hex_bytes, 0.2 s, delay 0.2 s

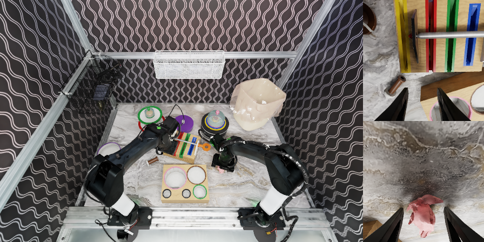R 210 857 362, 0 100 -3, 96 -1 -29, 65. L -74 747 420, 9 97 25, 95 0 -32, 47. Camera 870, -1 77 63, 100 1 0

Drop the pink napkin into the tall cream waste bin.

8038037FE8008008004638008008008008008007BE
